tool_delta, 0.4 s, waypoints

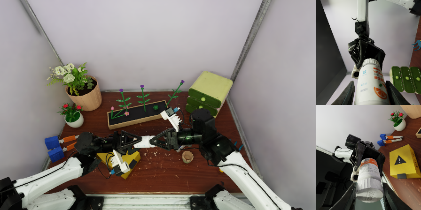R -23 539 276, -97 23 2, 19 77 61, 41. L -75 550 275, 98 -19 -1, 19 97 13, 50. Camera 877, -1 77 64, 100 2 0

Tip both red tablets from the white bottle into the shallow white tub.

R501499501501500494493 L499500500500499496514
